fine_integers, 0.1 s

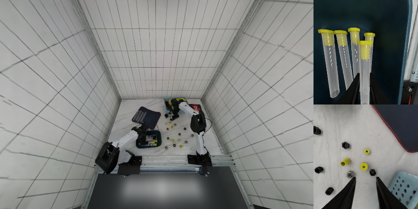R 386 -93 79, -11 26 -96, 92 40 1, 44. L 138 161 47, -8 -31 -95, -99 -8 11, 18. Camera -126 69 923, 64 0 -76, -1 -100 0
38577,-9279,7865,-15807,-24253,-2401,4399,13808,16117,4655,21029,-19164,2152,1824

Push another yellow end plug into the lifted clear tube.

38655,-9668,7015,-16233,-24161,-1963,4294,13897,16594,3956,21209,-19294,1910,330
